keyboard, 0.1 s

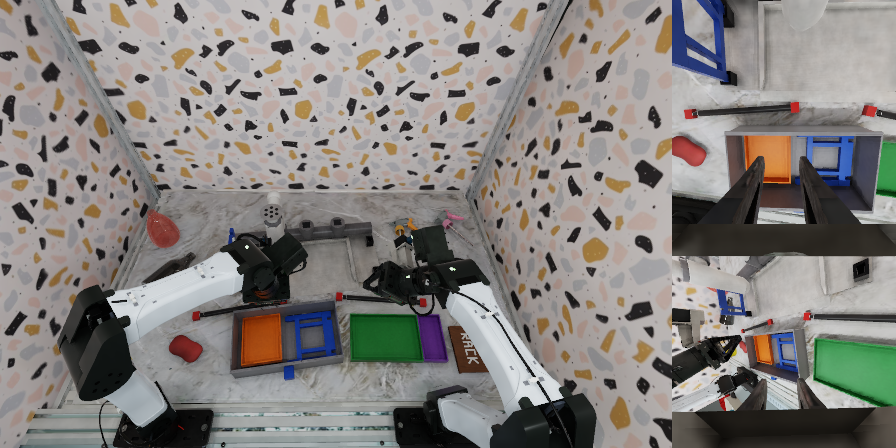R 94 672 376, -63 72 29, 75 66 -1, 34. L -151 731 393, -8 94 33, 99 4 13, 34. Camera 873, 1 77 64, 100 -1 0

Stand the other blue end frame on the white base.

L> d6 f3 s5 k1
